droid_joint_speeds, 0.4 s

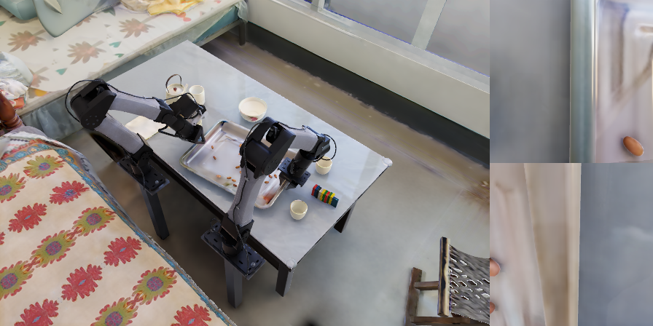R joints -3 109 71 -61 -13 -14, 298 -204 31, -15 25 -96, 14 -95 -28, 22. L joints -13 63 22 -18 4 -27, 241 172 33, 48 -16 -86, 16 -95 27, 22. Camera -387 -638 1106, 47 43 -77, 68 -74 0

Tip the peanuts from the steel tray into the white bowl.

[0.00, -0.07, 0.07, -0.13, 0.00, 0.00, 1.00, -0.01, -0.11, 0.11, -0.19, -0.02, 0.01, 1.00]
